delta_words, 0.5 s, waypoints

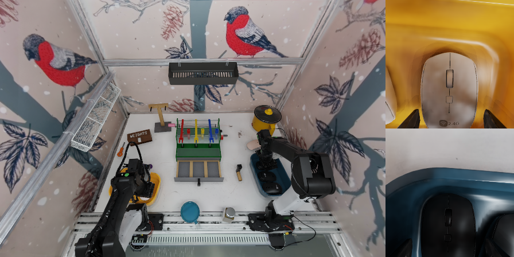R 410 808 436, 30 95 9, 19 4 -98, 76. L -252 808 278, 3 99 15, 99 -1 -14, 68. Camera 848, -1 75 66, 100 1 0

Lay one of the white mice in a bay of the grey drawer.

R left 1 up 72 away 17 tipaway 1 ccw 1 tipright 1 open 1 L down 14 away 7 tipaway 1 cw 1 open 1
